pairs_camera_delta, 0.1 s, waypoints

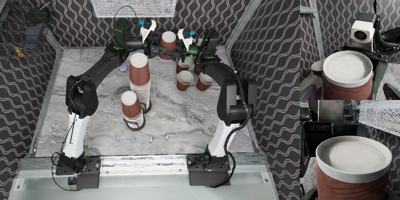R 88 -249 746, -95 -24 20, 30 -87 39, 77. L 59 -260 714, 100 -5 7, 8 88 -48, 89. Camera 830, 0 -43 -90

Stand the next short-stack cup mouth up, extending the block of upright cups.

R: position x=-7 y=+8 z=+10 rotation rx=-2.5 ry=-0.2 rz=-1.5 grip=-2 | L: position x=+16 y=-3 z=-1 rotation rx=+1.7 ry=+0.4 rz=+0.1 grip=+1
